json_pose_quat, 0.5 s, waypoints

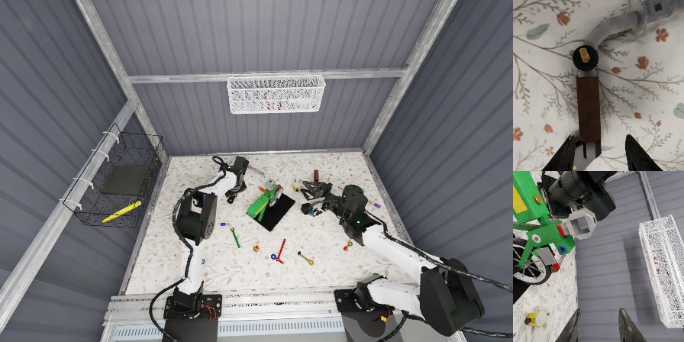R 341 -113 239, 71 69 -13, 28 -10 95, 34. L 472 180 45, 38 16 -91, 42 -91 1, 47. Camera -118 74 898, 64 -1 -77, -3 -100 -1
{"right": {"position": [0.341, -0.113, 0.239], "rotation": [0.169, 0.384, 0.648, 0.636], "gripper": 0.034}, "left": {"position": [0.472, 0.180, 0.045], "rotation": [0.039, -0.953, -0.214, -0.209], "gripper": 0.047}}

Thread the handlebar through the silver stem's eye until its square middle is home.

{"right": {"rotation": [0.169, 0.384, 0.647, 0.636]}, "left": {"position": [0.489, 0.200, 0.052], "rotation": [0.079, -0.933, -0.228, -0.268]}}
